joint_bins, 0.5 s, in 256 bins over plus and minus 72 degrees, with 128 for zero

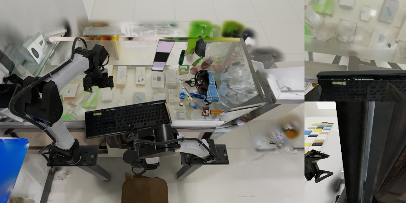R joints 94 139 43 78 79 108, 141 57 12, 96 26 -7, -7 -2 -100, 22. L joints -20 100 81 -69 1 -29, 306 196 119, 4 -2 -100, 16 -99 2, 92. Camera -196 -37 890, 49 -2 -87, -1 -100 2

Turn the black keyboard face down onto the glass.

118 88 115 96 101 122 0 171 115 130 128 135 178 255
